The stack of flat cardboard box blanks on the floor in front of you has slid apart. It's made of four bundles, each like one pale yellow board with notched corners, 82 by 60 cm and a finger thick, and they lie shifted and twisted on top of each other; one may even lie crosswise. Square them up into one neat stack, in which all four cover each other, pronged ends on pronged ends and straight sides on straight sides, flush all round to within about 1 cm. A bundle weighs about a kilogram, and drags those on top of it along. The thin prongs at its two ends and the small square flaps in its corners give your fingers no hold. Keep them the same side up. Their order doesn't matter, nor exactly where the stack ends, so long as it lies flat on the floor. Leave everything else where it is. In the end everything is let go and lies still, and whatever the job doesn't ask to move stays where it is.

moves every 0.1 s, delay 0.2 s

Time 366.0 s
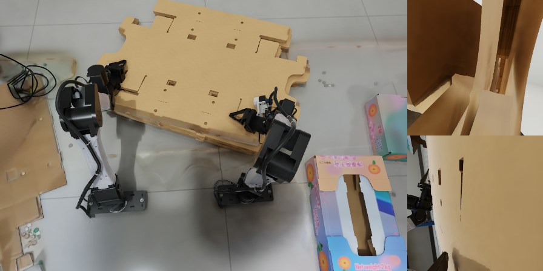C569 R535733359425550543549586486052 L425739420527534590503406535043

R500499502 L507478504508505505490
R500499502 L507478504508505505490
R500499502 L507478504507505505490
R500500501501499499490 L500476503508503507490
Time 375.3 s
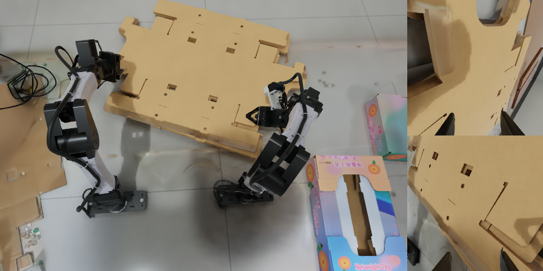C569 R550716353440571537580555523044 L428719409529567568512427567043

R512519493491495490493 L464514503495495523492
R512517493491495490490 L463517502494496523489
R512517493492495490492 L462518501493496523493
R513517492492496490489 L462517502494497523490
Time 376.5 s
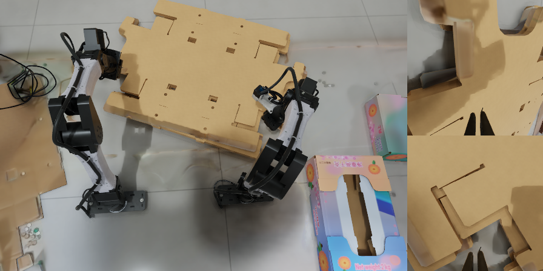C569 R562720354473591531569496572001 L427721406514584552521446581002

R514515490491497488500 L463512500492501524500
R514517489490497488500 L461511500492501524500
R514518488490497488500 L461511500492502524500
R514520486489497489500 L461511499492502524500
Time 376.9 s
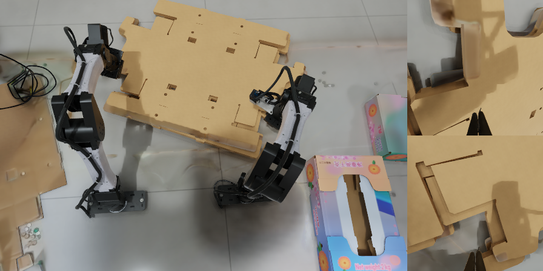C569 R566720356487594532552479583000 L426722406508589545525454585000

R513522485488497489500 L462511499491503524500
R512524483487499490500 L462511499491503523500
R510527482487501492500 L462511500492503522500
R506534481487506497500 L463517500494503520500
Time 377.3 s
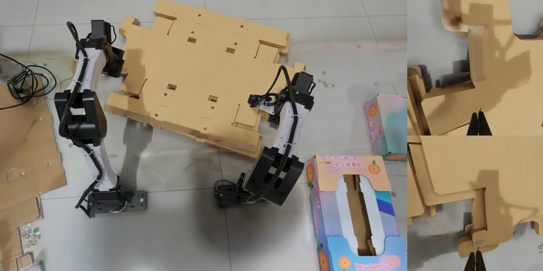C569 R571718358502594534530467590000 L425722405502593538529463588000

R502540481487510503500 L464522501496503519500
R499538480487513507500 L465521500496503518500
R498538480488515508500 L465525498496503517500
R498539481488516509500 L466529495495503516500
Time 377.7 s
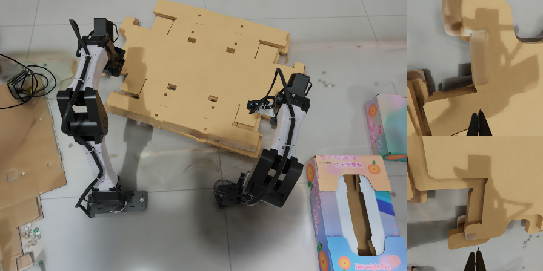C569 R574720358510593534516464592000 L425722406498593536531466589000

R497540480488516510500 L466532493494502516500
R496539480488516510500 L466531493493502516500
R496540480488516510500 L466529493494502516500
R496540480487516510500 L466530493494502516500
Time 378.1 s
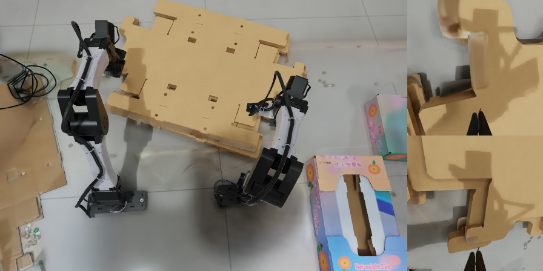C569 R574722358511593535515464592000 L425725406497593537531465589000

R496540479487516511500 L466530493494502516500
R496538480487516511500 L466526493494502516500
R495536479487516511500 L466524493494503516500
R495534479487517511500 L467522493494503515500
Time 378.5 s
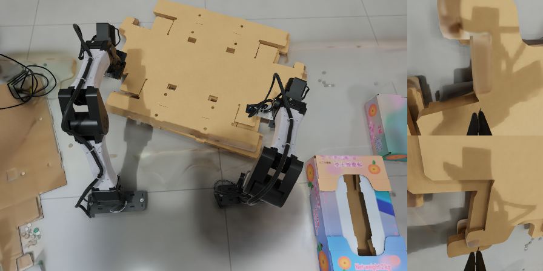C569 R574725358512593535515463592000 L424728407497593537531465589000

R495533479487517511500 L466522493494503515500
R496533480488517511500 L466522493494502515500
R496533480488517511500 L467521493494502515500
R497527482489516509500 L470518493494502515500
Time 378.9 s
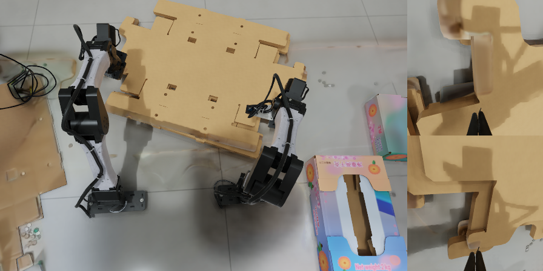C569 R574726358511593534515464592000 L424728407497593537532466589000

R498517488493515507500 L474509495496502513500
R500508494497513505500 L479502498498502510500
R500504497499511504500 L486499499500502508500
R500502498500509503500 L492499499500501505500
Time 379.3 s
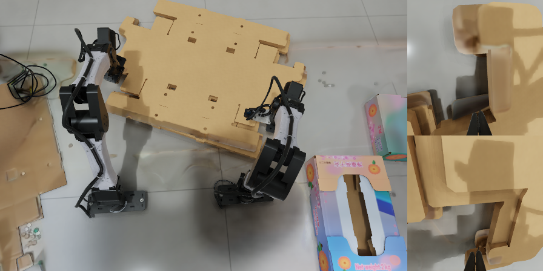C569 R573733354508597525521474594000 L420734405490594532535473590000

R501501498500507502500 L497499499
R501501499500504501500 L500497500
L501497500
L502497500
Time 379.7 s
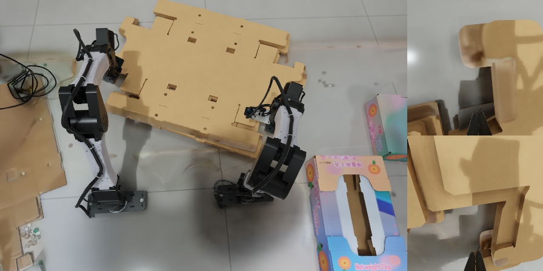C569 R573733353507597524529475593000 L417734405485593532538475589000

L502498500
L502498500
L502498500
L502498500
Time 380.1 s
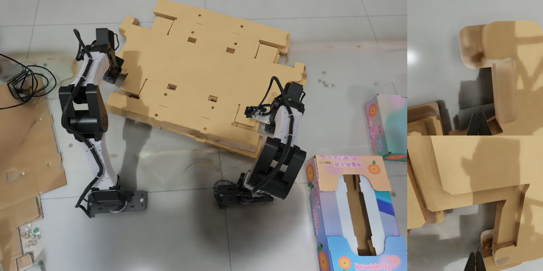C569 R573733353507597523530476592000 L416734405485593532538476589000

L501498500
L501498501
L501497501
L501497501
L501497501
L501497502
L501497501
R500509502 L501506503
R501518504 L501515505
R500524505 L500524505501500499500
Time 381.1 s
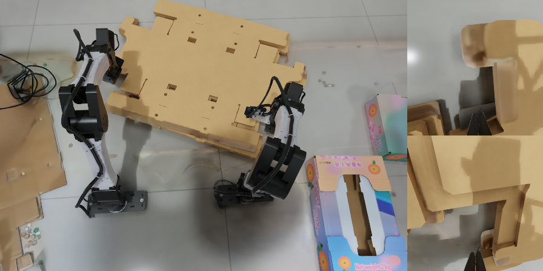C569 R573734353507597524530475592000 L417734404485594532538476589000

R500523504 L500532501
R499516503501500500500 L501534496495500499500
R499512505 L501533497495500499500
R500510506 L502529500496500499500
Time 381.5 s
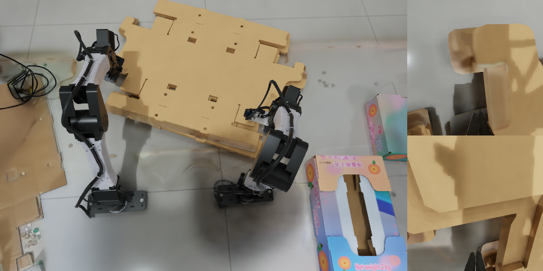C569 R573741354508597524530475592000 L417736407485592536538471588000

R500510507 L502527501496500499500
R499507505 L502525499496500499500
R499505505 L502521502
R499505506 L502518504
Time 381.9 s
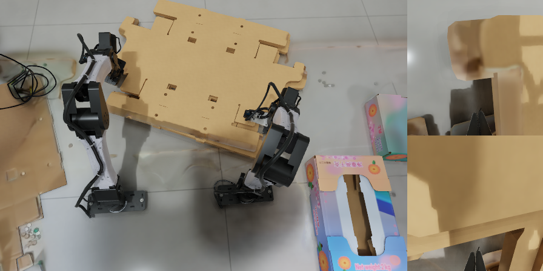C569 R574745356508597524530475592000 L417741407486593534537473589000

R499506507 L502518506
R499506507 L501518507
R499504506 L501514508
R498501505 L501509508
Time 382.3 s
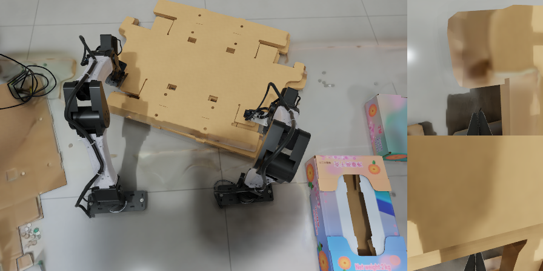C569 R575747357508597524530475592000 L417745407486594532537475589000

R498499505 L501506507
R498499505 L501506506
R499498505 L501506506
R498498504 L501506506
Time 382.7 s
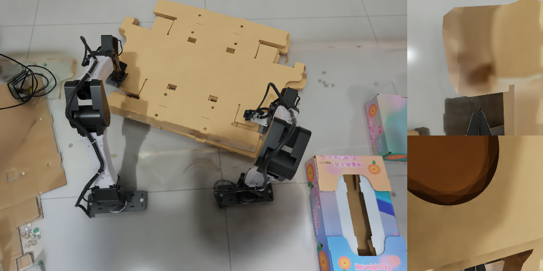C569 R575748357507597523530475592000 L417746408486594532537475590000

R499498504 L501506503
R499498503 L501504502
R499498503 L501502501
R499498503
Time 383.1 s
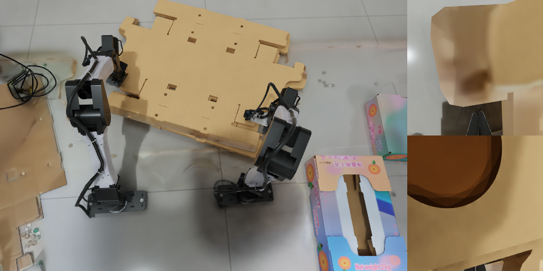C569 R575748357508597524530475592000 L417747409486594532537475590000

R500498503
R500499502
R501499502
R501499502
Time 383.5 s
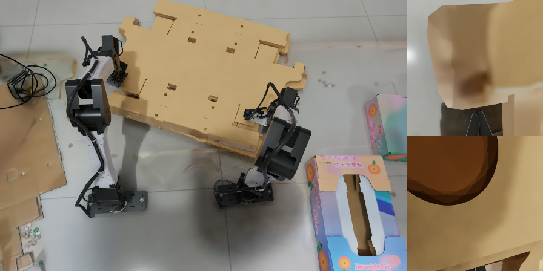C569 R574748358507597524531475592000 L417748409486594532537475590000

R500499502
R500499502
R500499501
R501499501
R501499501
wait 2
R502500504 L501500504
R503501508 L503501507
R503501510 L504501509
R503501509 L505501508
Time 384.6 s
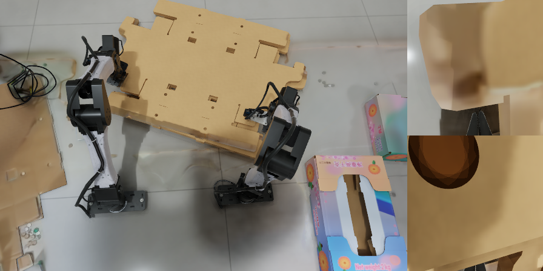C569 R575748359508597524530474592000 L417748410486594533537474589000

R502500508 L505501509500500500500
R502499507501500500500 L507500513
R503498509 L509500516503501499500
R503497510503500499500 L511500517504501499500
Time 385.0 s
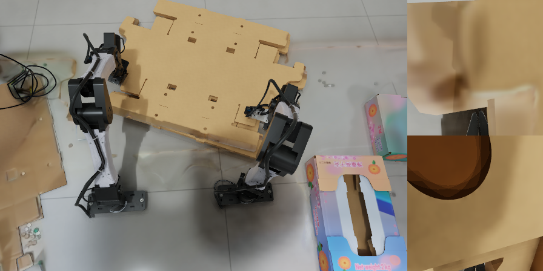C569 R576748361507597524530475592000 L418748412486594531536476590000

R504496513504500499500 L512499516504501498500
R505496515504500499500 L513499516504502498500
R505495518504499499500 L513499515504502497500
R506494521504499499500 L514498516504502497500
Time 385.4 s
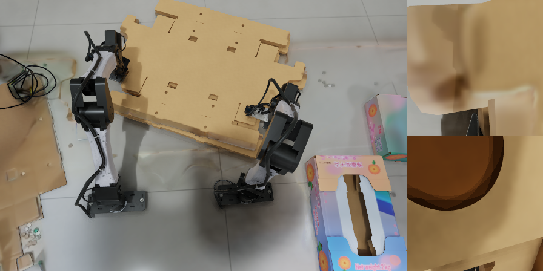C569 R576748362507597524531475592000 L418748415486594532537475590000

R507493524506499498500 L516498519505502497500
R508492527507499498500 L517497521506502497500
R508491528508499497500 L519496522507502496500
R509490529509499497500 L520495522507503496500
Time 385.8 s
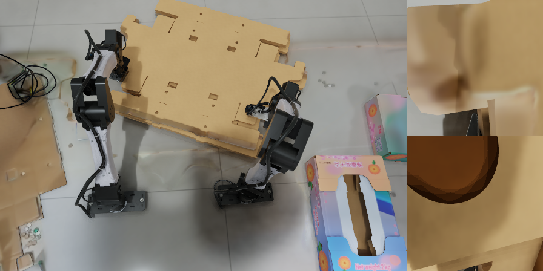C569 R576748362507597522531477592000 L418748415486594530537477590000

R508490527509499497500 L520496519507503496500
R500500500500500500500 L500500500500500500500
L500500500
R500499501 L501499500
R500499502 L502499501
R499498497 L500499495501500499500
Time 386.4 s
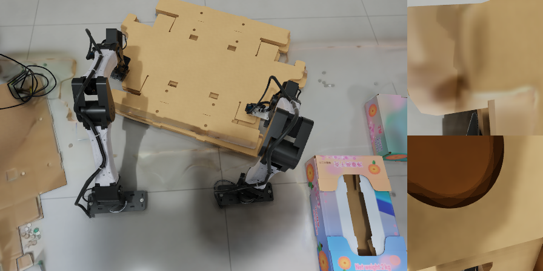C569 R576749363507597522531477592000 L419748416486594531537476590000

R497497492 L498499490
R496496487502500499500 L497499484
R494495483 L496497479
R493496479 L494492476
R493497479501499500500 L493492476500500500500
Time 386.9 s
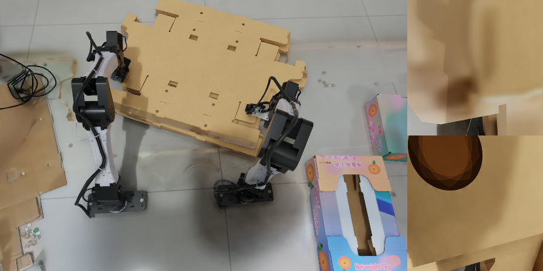C569 R576748363507597523531476592000 L419749416486594532537475589000

R494485480 L494478479
R494472482 L493463481
R495457487 L492445485
R499445496503499499500 L491432490503500500500
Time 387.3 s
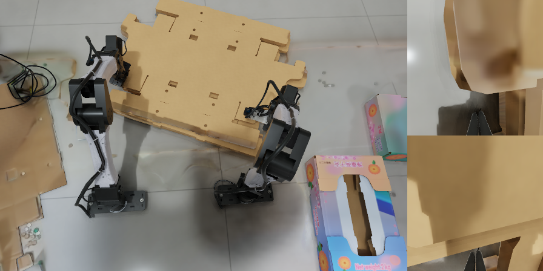C569 R574745357507597523531476592000 L419749410487594531538476589000

R504439508505499498519 L493423505506500501519
R507440515505499498519 L496419515507500501519
R508442519504499499533 L499421520507500501534
R507443520503499499522 L500430522506500501522
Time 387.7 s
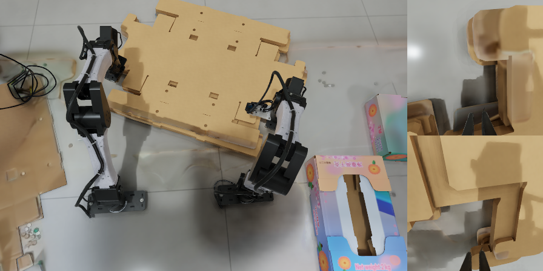C569 R573728356507597522531477592012 L419733407487595527537479590013

R505466513501499500510 L498464514502499501510
R502487506 L498493506
R500500498 L498505498
R499502496 L498504496
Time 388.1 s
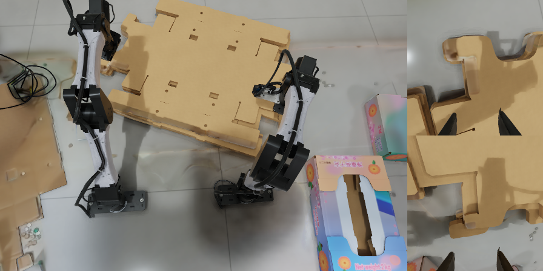C569 R576711362509596526530472591039 L419711414486593535538472588040

R499500497 L498500496
R499500497 L499499497
L498499497
L498499499
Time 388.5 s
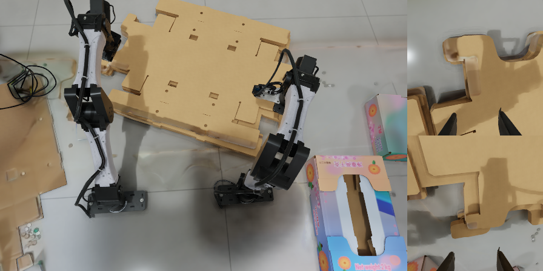C569 R576712362508597525531474592039 L419712414487593533537474589040

hold
hold
hold
hold
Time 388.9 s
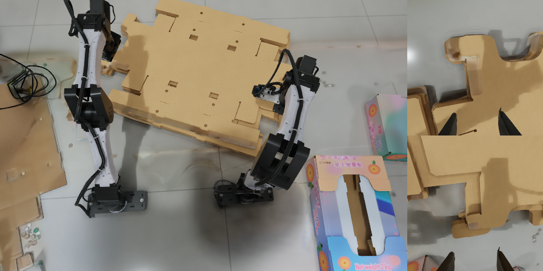C569 R576712361508597524530475592039 L418712413486593533537474589040

hold
hold
R500511498501500500491 L500512497500500499491
R500523495501500500491 L500524494500500499491
R499535490499500500482 L501531488499500499482
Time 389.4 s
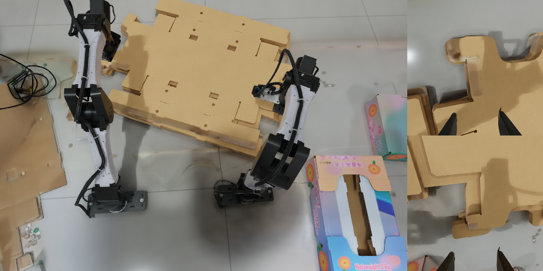C569 R576712362508597525530474592037 L418713414486593533537474589038

R497539484498500501482 L501523486500500500482
R499537485498500501484 L501513489503500500484
R500536485499501501488 L501511491504500500488
R500535488499501500491 L501513494503500500491
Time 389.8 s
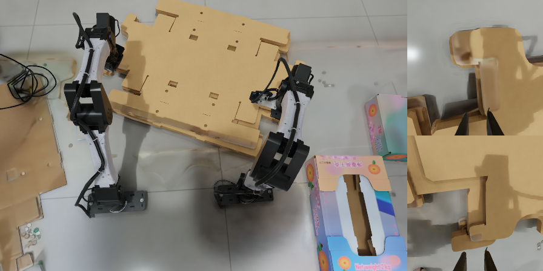C569 R575721361508596526529473592012 L418728411486595529537478590014

R499535490 L501516495
R499535491 L501517497
R499538491 L501519497
R499540490496501502500 L501519498
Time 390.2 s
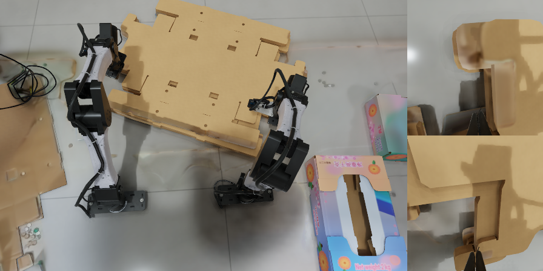C569 R576731360508596528529471591000 L418736410486594531537476590000

R498537490495501502500 L502519498
R498529490496501502500 L502516497
R499523493496501501500 L503517499
R500520495497501501500 L503517501
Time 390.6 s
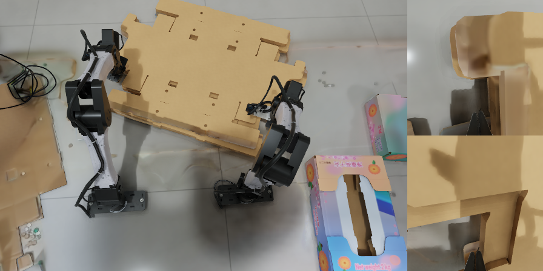C569 R576740360508596528529471591000 L418741411486593534537474589000

R500517495497501501500 L503516501
R500517494496501501500 L503513503
R500517495496501501500 L502509505
R500517496497501501500 L503508507
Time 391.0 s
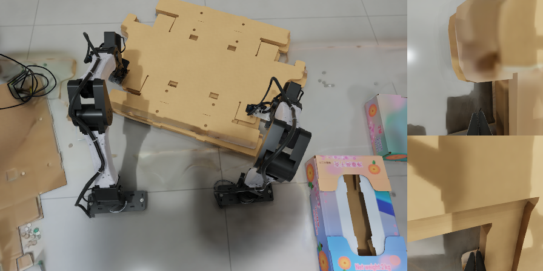C569 R576743362508596528529471591000 L419745411486594532537475590000

R501514498 L502507509
R500513498 L503505511
R500512498 L502502511
R500510499 L502500511
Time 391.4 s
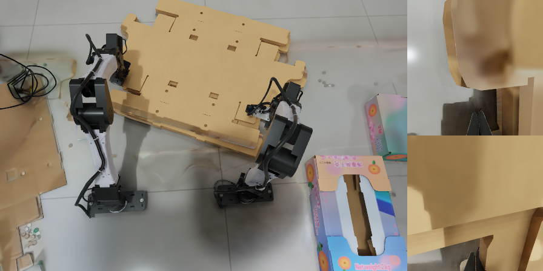C569 R577746362508596527529472592000 L419749411486594530537476590000

R501508498 L502499509
R501506499 L501499506
R501505499 L501500504
R500505499 L501500504
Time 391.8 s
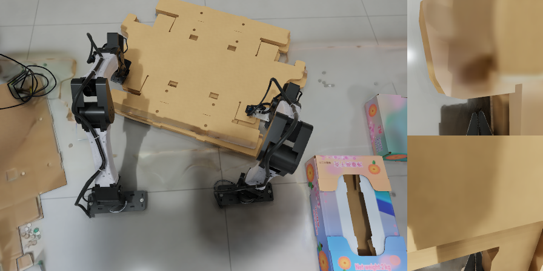C569 R576747362507596525529474592000 L420749413486594531537476590000

R501504499 L501500504
R501504499 L501500503
R500504498 L500499502
R500503498
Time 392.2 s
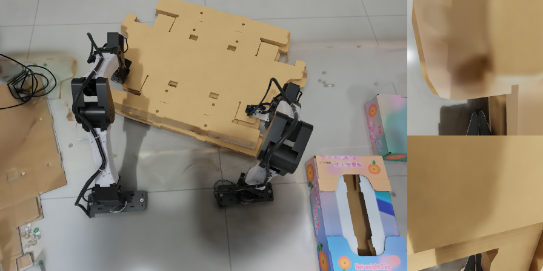C569 R577747363507596525529474592000 L420749414486594532537475590000

R500502497
R500502497
R500502497
R500502497
R500502497
R500502497
R500502497
R500502498
hold
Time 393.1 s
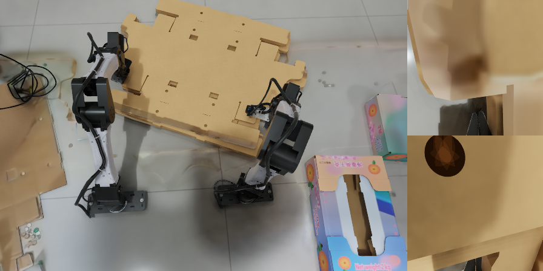C569 R577748362507596525529474592000 L420749414486594532537475590000

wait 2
R500500501 L501500502
R501500503 L501500504
R502499505 L502501504
R502498507 L503502503
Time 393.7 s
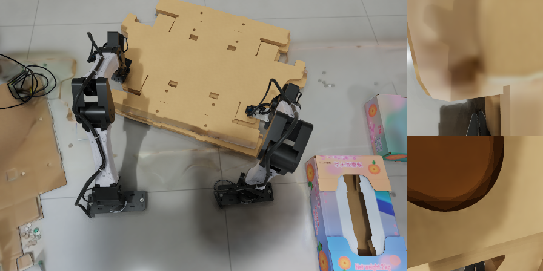C569 R577749362507597525529474592000 L420748415486593533537474589000

R502496510 L503502502
R502493513503499500500 L503501504
R501492516504499500500 L501500506501499500500
R500490517505498501500 L501499507503499500500
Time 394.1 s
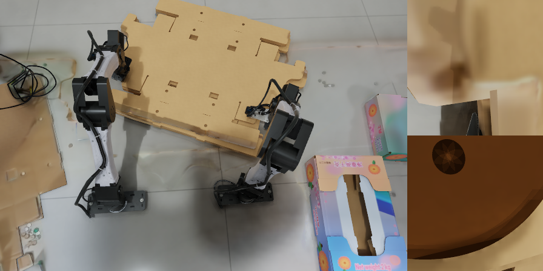C569 R577750362507597523530476592000 L420748416485594532537475590000

R498489519505498501500 L500497509504499500500
R497488521506498502500 L499496510504499501500
R495488522507497502500 L498495511505499501500
R494487525508496502500 L497493513506499501500
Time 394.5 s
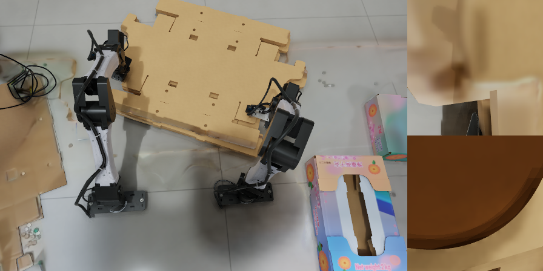C569 R577750363507597524530475592000 L420748416485594531537476590000

R492486527509496503500 L496492514506498501500
R491485530510495503500 L495491516507498501500
R490484532510494503500 L495490517508498502500
R490483533511494504500 L494489519508498502500
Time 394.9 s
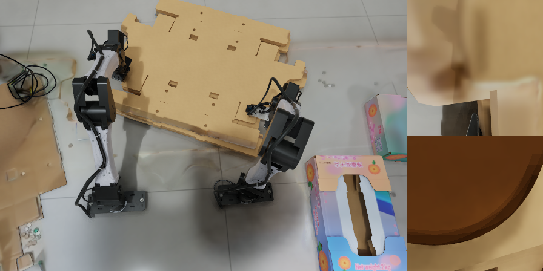C569 R577750363507597524531475592000 L420748416485594531537476590000

R489482535511494504500 L493488520508498502500
R488482536512494504500 L493487521509498502500
R488481538512493504500 L492486522509498502500
R487480539513493504500 L491486523510497502500
R486480541513493505500 L491485524510497502500
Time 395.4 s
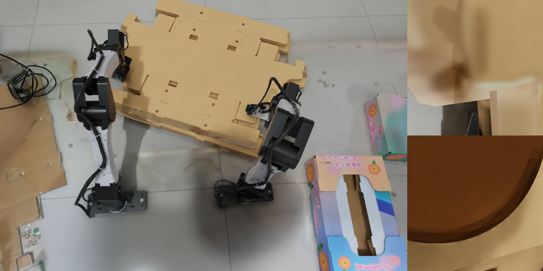C569 R577750363507597523531476592000 L420748416485594531537476590000

R485479542514493505500 L491484525511498502500
R485478544514493505500 L491483526511498502500
R485478544515492505500 L492483526511498502500
R484477546516492505500 L492482527511498502500
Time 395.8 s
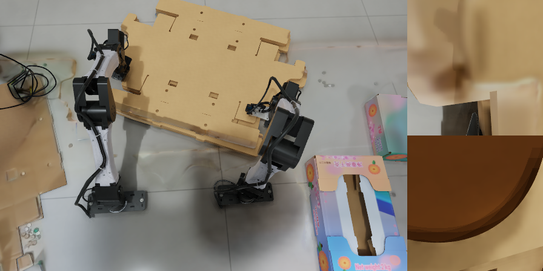C569 R577750364506597523532476592000 L420748416485594532537476590000

R484476546516492505500 L492481527511498502500
R484476545516492505500 L492481526511498502500
R484476545516491505500 L492481525512498502500
R484476545515491505500 L492481525512498502500
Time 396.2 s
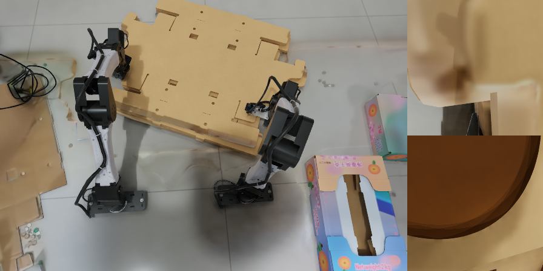C569 R576749364506597523532476592000 L419748418484593532537476590000

R484476545515491505500 L492481525511498502500
R484476545516491505500 L492481525512498502500
R484476545516491505500 L492481525512498502500
R484476545516491505500 L492481525512498502500
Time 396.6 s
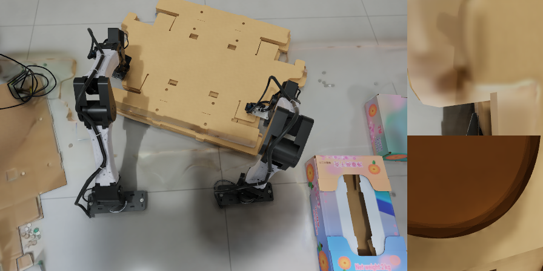C569 R576749364506597523532476592000 L419748418484593532537476590000

R484476545516491505500 L492481525512498502500
R484476545516491505500 L492481525512498502500
R484476545516491505500 L492481525512498502500
R484476545516491505500 L492481525512498502500
R484476545516491505500 L492481525512498502500
R483475545516491506500 L491483522510498502500
R482474546517491506500 L490485520509498502500
R480472546517490507500 L490486518509498503500
R479471546517490507500 L489488516508497503500
R478470547518490507500 L488490514506497503500
R477469547518489508500 L487492512505497503500
R477469547518489508500 L487492512506497503500
R477469547518490508500 L487491512506497503500
R478470547518490508500 L487492512506497503500
R478470547517490507500 L487492512506497503500
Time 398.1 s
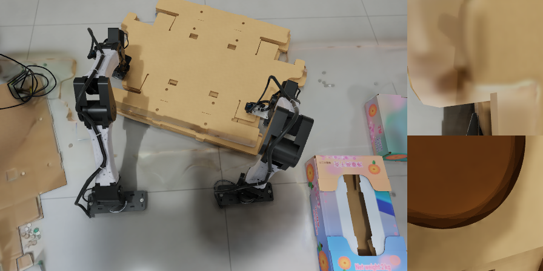C569 R576749365506597524532476592000 L419748418484593532536476590000

R478470548517490507500 L486492512506497503500
R478470548517490507500 L486492513506497503500
R478471547517490507500 L486492513506498503500
R479471546517490507500 L486491513506498503500
R479471546517490507500 L485492513506498503500
